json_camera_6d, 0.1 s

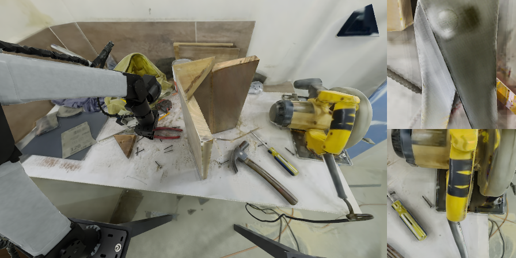R 391 -40 170, 9 9 99, 99 7 -10, 93. L -174 13 529, -2 53 85, 7 -84 53, 53. Camera 457, -6 -54 -84
{"right": {"position": [0.391, -0.040, 0.170], "rotation": [0.075, -0.994, 0.080, 0.993, 0.067, -0.096], "gripper": 0.093}, "left": {"position": [-0.174, 0.013, 0.529], "rotation": [-0.997, -0.074, 0.021, 0.074, -0.843, 0.532], "gripper": 0.053}}

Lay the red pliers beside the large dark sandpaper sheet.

{"right": {"position": [0.391, -0.040, 0.170], "rotation": [0.075, -0.994, 0.080, 0.993, 0.067, -0.096], "gripper": 0.093}, "left": {"position": [-0.176, -0.003, 0.500], "rotation": [-0.997, -0.074, 0.022, 0.074, -0.838, 0.541], "gripper": 0.012}}
